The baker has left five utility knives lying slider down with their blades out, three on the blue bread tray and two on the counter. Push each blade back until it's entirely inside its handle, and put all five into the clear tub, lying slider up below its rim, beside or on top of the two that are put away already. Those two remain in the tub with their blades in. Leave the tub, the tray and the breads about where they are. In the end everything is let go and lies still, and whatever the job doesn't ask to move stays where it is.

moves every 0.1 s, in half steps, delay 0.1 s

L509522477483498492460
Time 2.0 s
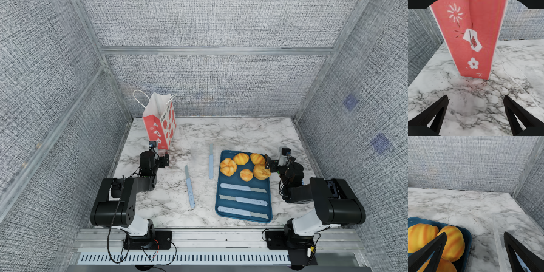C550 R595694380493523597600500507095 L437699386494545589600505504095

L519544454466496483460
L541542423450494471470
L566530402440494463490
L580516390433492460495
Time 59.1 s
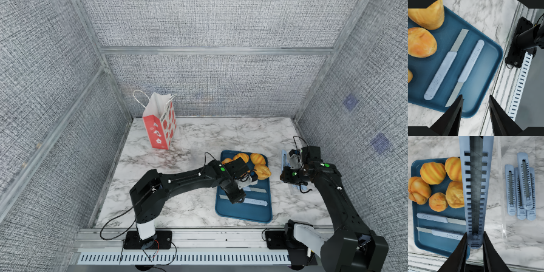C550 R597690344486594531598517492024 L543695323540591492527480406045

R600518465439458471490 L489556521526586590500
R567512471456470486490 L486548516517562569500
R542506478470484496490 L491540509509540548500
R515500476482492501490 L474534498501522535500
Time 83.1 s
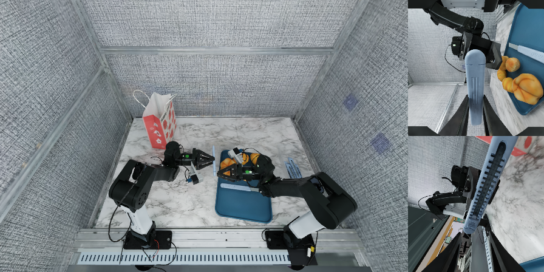C550 R516674341400501499501599515046 L514671357600500499500600500024

R503486508457498504500
R505486507481498503500
R505482505
R505480505
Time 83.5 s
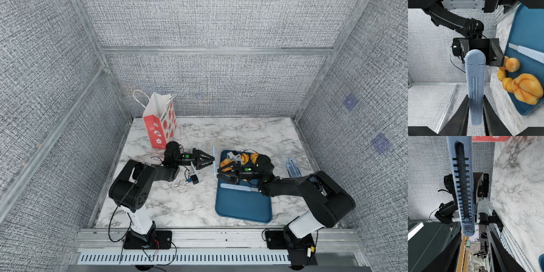C550 R516675341400502499502600494046 L514671357600500499500600500024

R505480505505498505500
R503480505507498505500
R502486502508498503500
R502492498
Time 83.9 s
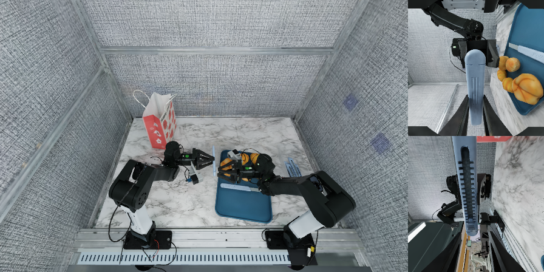C550 R517673342400500498500600494046 L514671357600500499500600500024

R502496498
hold
hold
R517498494506498501500
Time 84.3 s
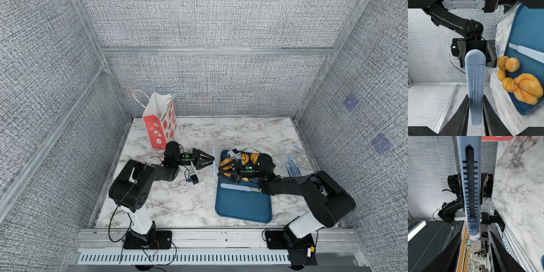C550 R517672342400500498500600495046 L514671357600500499500600500024

R534498489508494501500
R552500517526494500500
R561504543544496500500
R544506563569498499485
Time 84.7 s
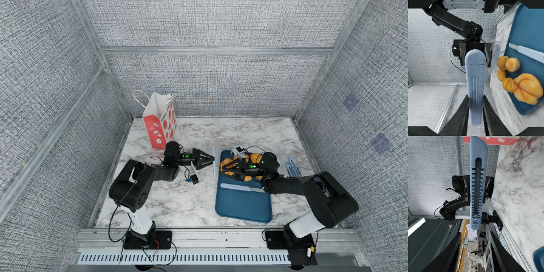C550 R524671346400499498499600507046 L514671357600500499500600500024

R523510570583498499485
R507514564591496499491
R505518563593496499500
R507518566595498499500
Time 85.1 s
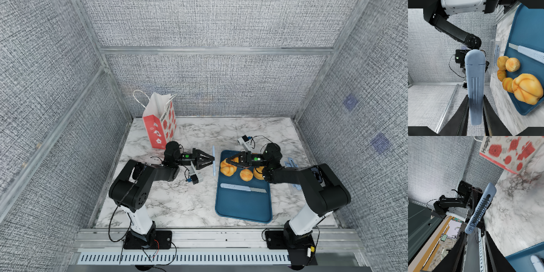C550 R527670357400499498498590543031 L514671357600500499500600500024

R507518568593498499500
R506518570593500499500
R506518572593500499500
R493522562591502497500
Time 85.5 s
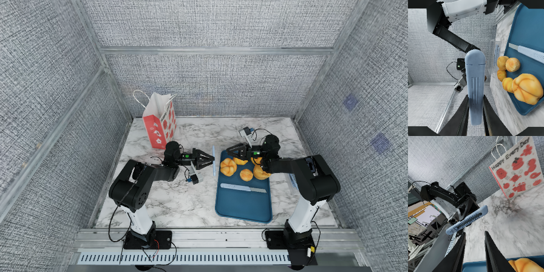C550 R529670370400499498498558581031 L514671357600500499500600500024

R479524550587504496500
R468524516575502496500
R459526492561502496500
R462528481537500497500
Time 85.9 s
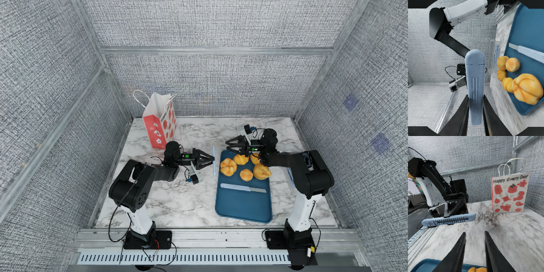C550 R527669377400500498498515599031 L514671357600500499500600500024

R470528482517500496500
R485528490
R492524497496504497500
R496524499490504497500
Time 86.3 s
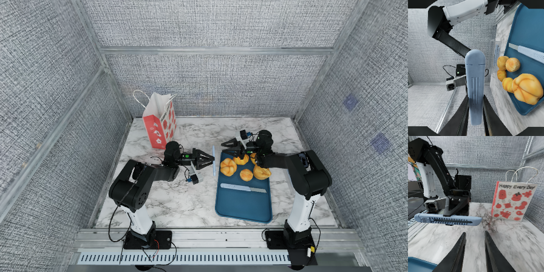C550 R522670374400500495495498600031 L514671357600500499500600500024

R496522497488504496500
R496522497488504498500
R496522497488504498500
R498518500488504498500
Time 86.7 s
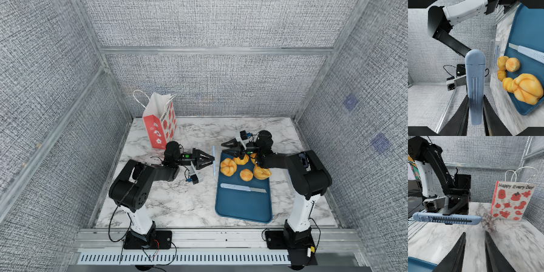C550 R523671374400500497497499600031 L514671357600500499500600500024

R498512502492502499500
R498508502494502499500
R498508500
R498508498
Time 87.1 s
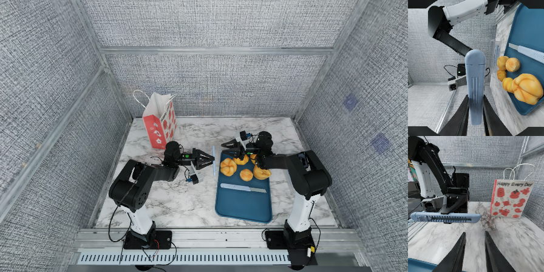C550 R523672375400500499499501600031 L514671357600500499500600500024

R498506498
R500504500
hold
hold
R497502481498498500470
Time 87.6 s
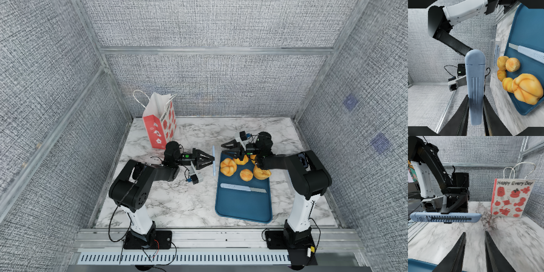C550 R523672374400501499499502600031 L514671357600500499500600500024

R493500463498498500470
R484494415500498500488
R478474380
R467454372514500504500
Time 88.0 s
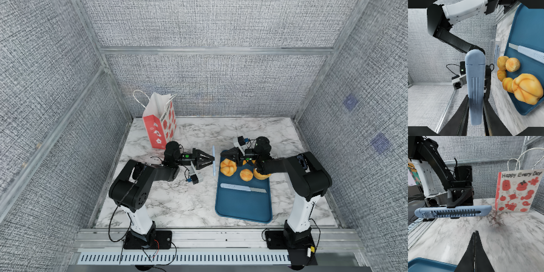C550 R521677366400503497498510599000 L514671357600500499500600500024

R459448387517502506500
R458460442515506506500
R460474480511508506500
R475476507509510505500
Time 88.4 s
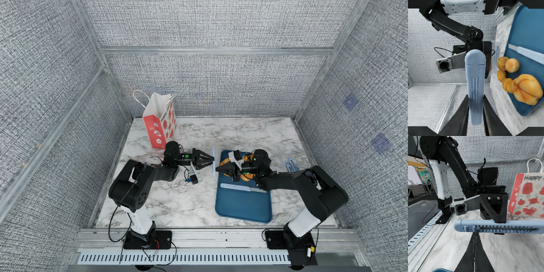C550 R514674348400503496496508600000 L513671358600500498500600500024

R483478504509504505500 L504502501
R488478500510502503500 L508500497
R488476500509500505500 L508500497
R488478496509500505500 L508500497
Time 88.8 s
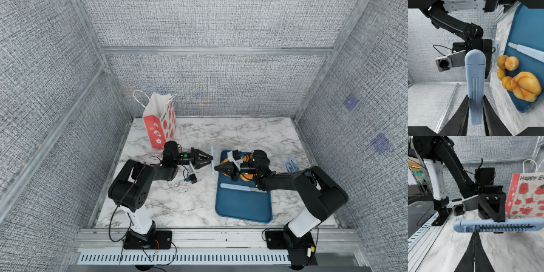C550 R513674349400503498498508600000 L512671358600500499500600500024

R489478490509500505500 L508500497
R490478482510500503500 L508502497
R492478473510500503500 L508502497
R495478463510498503500 L508500497
R494478455509496505500 L506502497
R492478453509494505500
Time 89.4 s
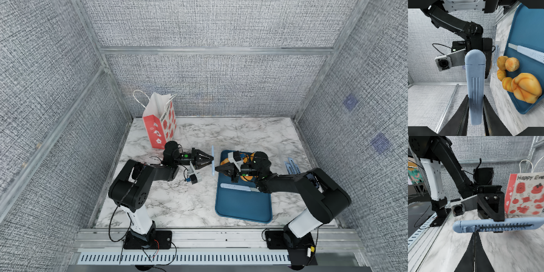C550 R514674348400503502503508600000 L513671357600500498500600500024

R493476449509490505500 L499502506
R493476451510488503500 L499500508
R492478453510488503500 L499500508
R491478460509488505500 L499502508
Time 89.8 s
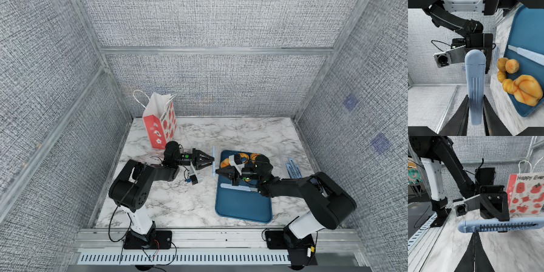C550 R515674344400504505505508600000 L513671356600500497500600500024

R491478464509486505500 L497502510
R496478467509486505500 L497502510
R501478466509486505500 L497502510
R515478466509486505500 L497502510
R527476467509486505500 L497500508
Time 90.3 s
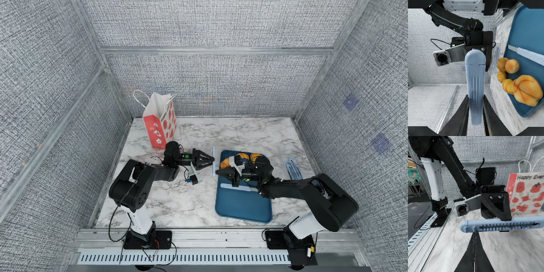C550 R515674344400504505506508600000 L514671357600500497500600500024

R526474471485486506500 L497500506
R519474482459488506500 L497498495
R509478495418492507500 L496498485500508500490
R502484502388494505500 L498498484500510500490
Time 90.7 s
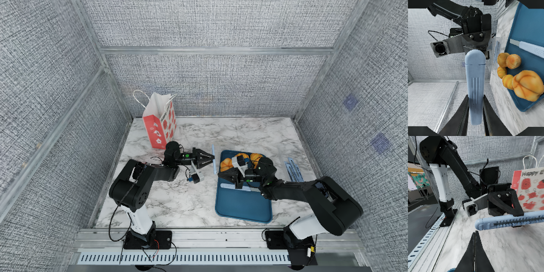C550 R517673340400503500501520598000 L514671359600500503500600500024

R499484510370496504540 L498500484500510500490
R498484514362498505540 L500500486500508500490
R499478518358500504531 L500500488500506500490
R499476518356500506507 L499498492
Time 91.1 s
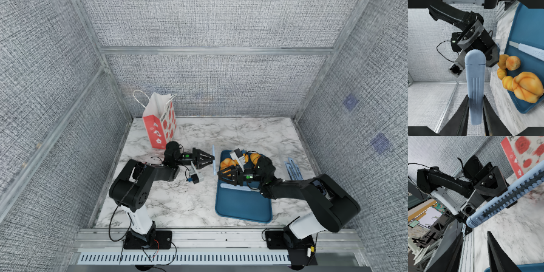C550 R517675340400503499502581558042 L514671358600500500500600500024

R500472516376500507500 L499500496
R500474514392500505500
R501472510432498507500
R501470508465498507500
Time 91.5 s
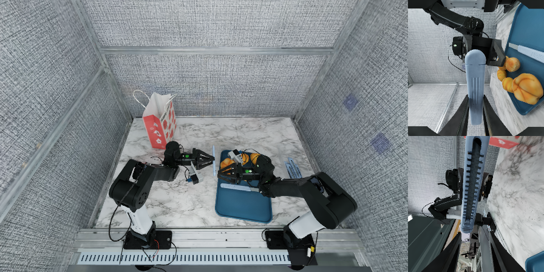C550 R517675341400503499503600507046 L514671357600500499500600500024

R501474506489498507500
R501472506501498506500
R501472506507498507500
R501472506511498506500
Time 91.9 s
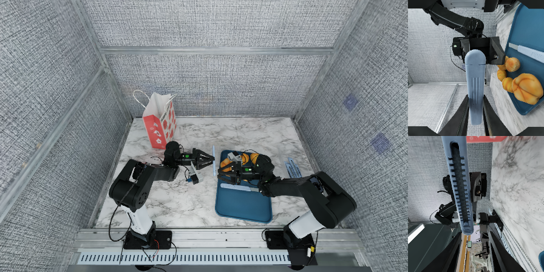C550 R517675341400502499502600491046 L514671357600500499500600500024

R501474504511498506500
R500482502510498503500
R500488498508498503500
R500492498
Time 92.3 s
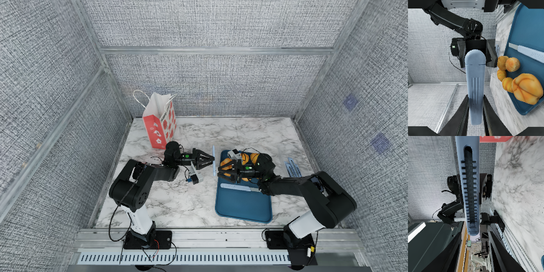C550 R517672342400500498500600495046 L514671357600500499500600500024

R500496498
hold
hold
hold
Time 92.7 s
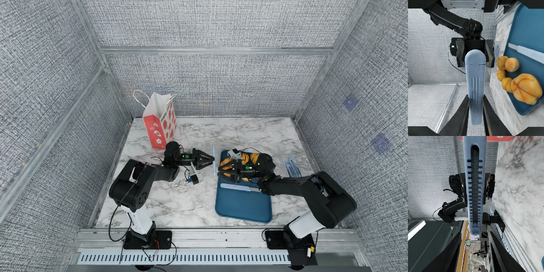C550 R517672342400500498500600496046 L514671357600500499500600499024

hold
R485500504502504500500
R473500506502506500500
R461500503
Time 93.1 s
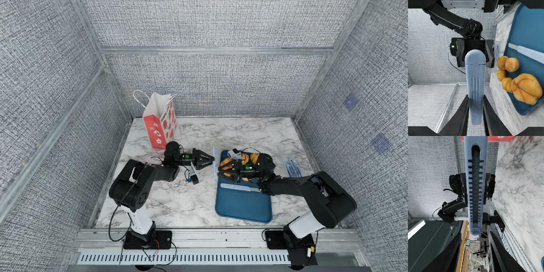C550 R516672342400499498499600497046 L514671357600500499500600499024

R457504502502502498500
R467510504
R479514505
R487516506494502497500
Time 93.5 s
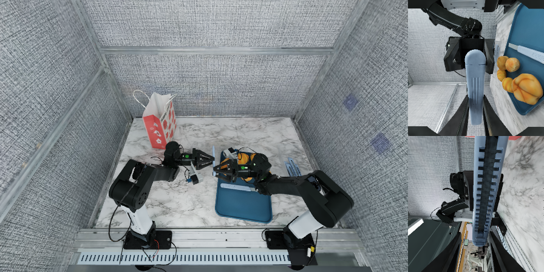C550 R511670341400498498498600501046 L514671357600500499500600500024

R491518505492502497500
R491516505494502497460
R494512503494502497460
R494508503496502497475
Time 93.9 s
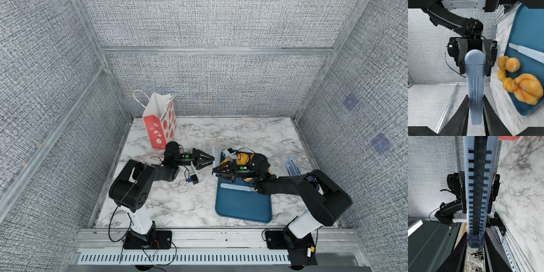C550 R511671342400499498499600500024 L513671357600500499500600500024

R495506503496502499477
R495506503498502500477
R495504503498502500477
R497504504 L502500500498502500523
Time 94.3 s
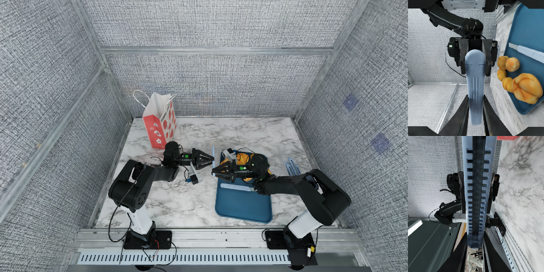C550 R510672342400499498499600500024 L513671357600500499500600500024

R500502502 L502500502498500500523
R516506504496506497490 L481508509488490502521
R536508503497510495490 L460514515479480505500
R582530505496526487490 L463542505443466514500
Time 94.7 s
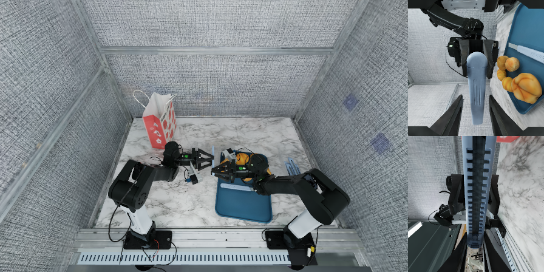C550 R510672342400500500500600498024 L512671357600501500499600499045

R624548507495542477490 L474566498410456524500
R650552507503556462490 L506576485392456533500
R651552503509560451490 L527582480383460540500
R648558498509556435490 L536586475386460551500
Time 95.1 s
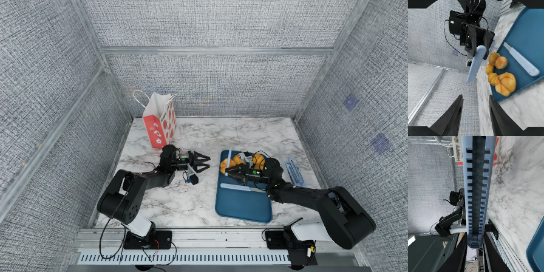C550 R531674345405511529511599499024 L510678356597517517492591459046

R648580494501552423490 L534586476389460557500
R651598491486544411490 L527580478398458567500
R651596487481538404490 L522578473403458573500
R650582481475526402490 L517578468414458583500
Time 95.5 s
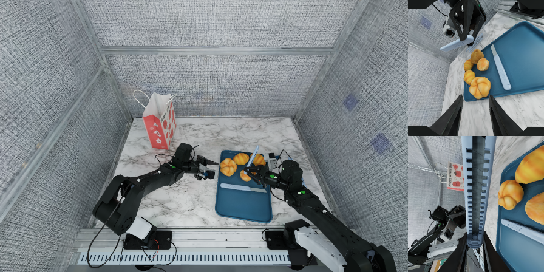C550 R551678348423535554540592497024 L518684353588545517482563425046

R647574472471516401490 L511586465419458590500
R648568468463504404490 L502590460430460597500
R646562468456494407490 L496584459439462603500
R644558466445482414490 L492572458453464607500
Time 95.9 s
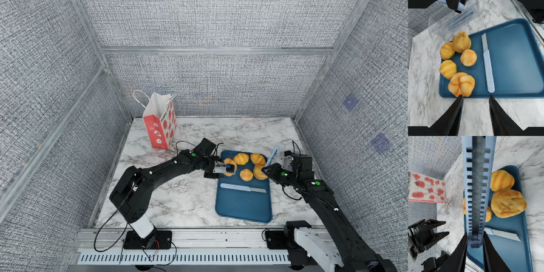C550 R574684350457569558575563480024 L526691351561579509478527406046

R640548465440472421490 L492564458464468610500
R636538466435462432490 L491556462476474602500
R632530468431458444490 L493550467485480593500
R615526472433458460490 L493540475491488565500
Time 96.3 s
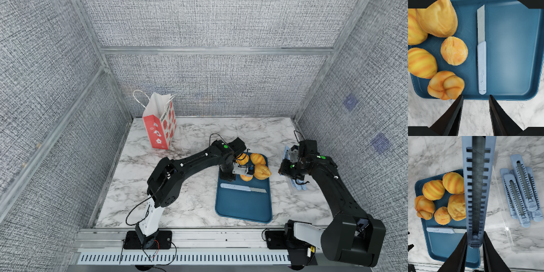C550 R600690352489595528595518475024 L536699348517599502483504402046

R597522473437460473490 L500528484496494542500
R564514475453470487490 L488518486496496528500
R539508479468482496490 L485510490496496518500
R516502474480490501490 L484512488494498513500
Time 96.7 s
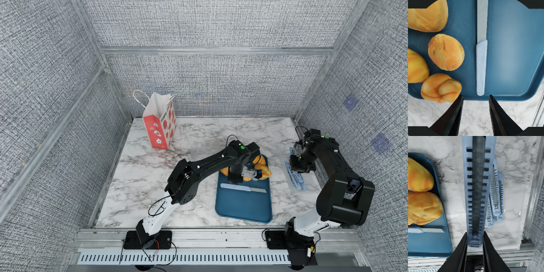C550 R613693355499600506599502485024 L538701348504600502485503401046

R502498472485494504490 L486514488494498511500
R496498471489496507490 L489514488495500509500
R494498473491498507490 L491514489495500509500
R493500475491500507490 L493514491495500507500
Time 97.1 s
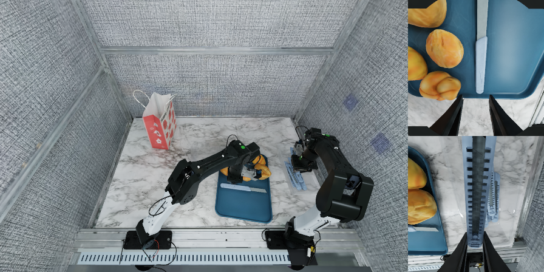C550 R615693354501600503599499488024 L537701347501600502486502401046

R493500477491500507490 L497510494497500506500
R493500479493500507490 L499504496
R494498485495500505490
R495498491
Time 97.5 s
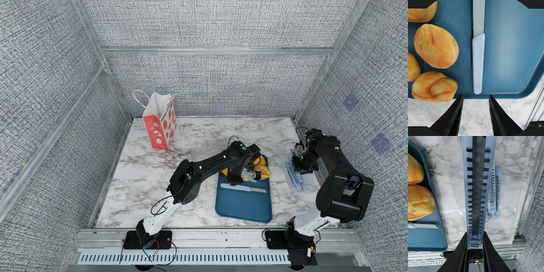C550 R615693352500600499599500489024 L536703346498600500486500401046

R494498497
R496498501
R496498501
R497498504
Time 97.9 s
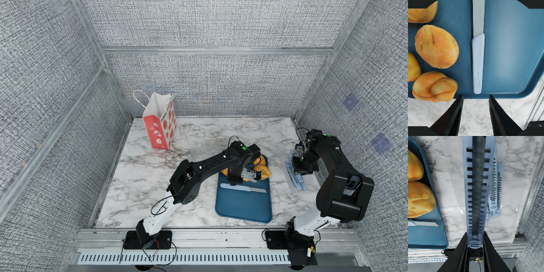C550 R615693351499600498599501489024 L536703346498600500486500401046

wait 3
R509506519504500499490 L506512503503500496500
R519514537506500497490 L512522504503500494500
R527552554506500497490 L510544501
R532588563 L508558497
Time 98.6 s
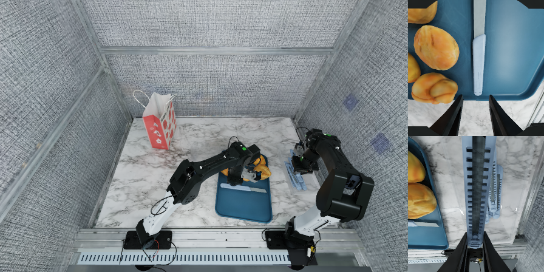C550 R615693353499600499599501489024 L537704346498600501486500401046

R522598542500500500490 L505558495
R510592516498500500490 L503550496500502498500
R500562498498500500490 L504536499
R499542494496500501490 L504530501
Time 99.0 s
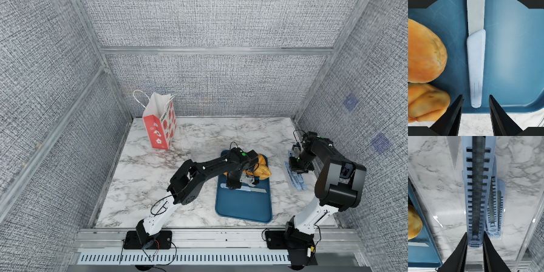C550 R618706358499600499599501488024 L536713345498600500485500401046

R499528496 L498530498
R499524496 L497528495500500502500
R499522494 L499518496
R497520492 L498512498
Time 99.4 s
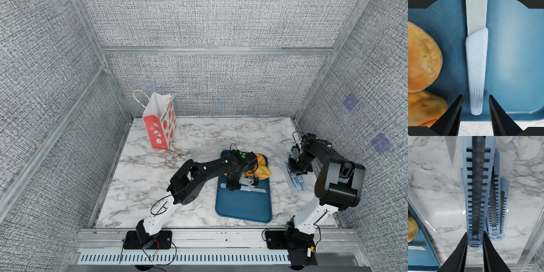C550 R618707358499600499599501488024 L536716345498600500485500401046

R497520492 L498512498
R497518492 L498512498
R499510496 L496512497
R500504498 L498510498
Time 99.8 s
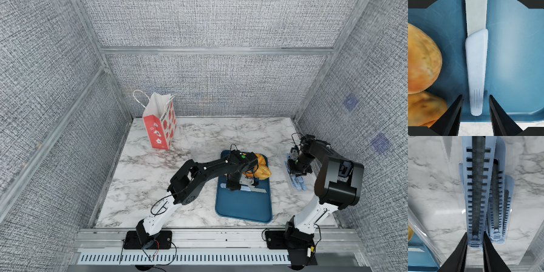C550 R617710357498600497599502488024 L536716345498600501485500401046

L496510497
L496508497
L496506497
hold
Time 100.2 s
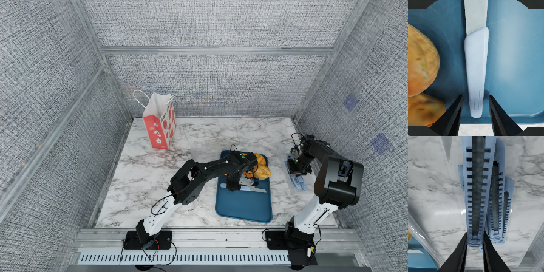C550 R618710358498600498599501488024 L536717345498600500485500401046

hold
hold
R500500498500500500514 L500500498498502500460
R500500500500500500507 L500500500498502500460
